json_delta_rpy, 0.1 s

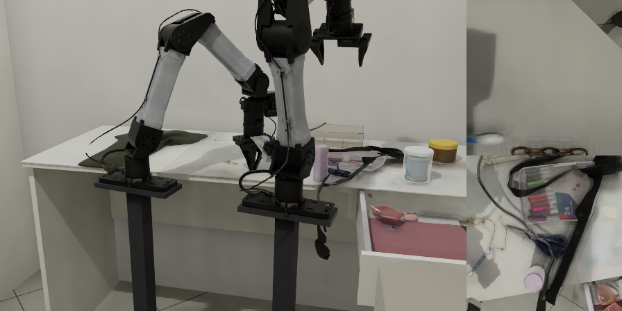R 279 -244 320, 49 1 -87, 0 -100 -1, 95. L 261 -14 13, -1 1 -100, -76 65 1, 9. Camera -960 -482 429, 88 38 -28, 40 -92 0

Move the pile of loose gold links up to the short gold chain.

{"left": {"position": {"x": -0.4, "y": 0.8, "z": -0.9}, "grip": 0.23}}
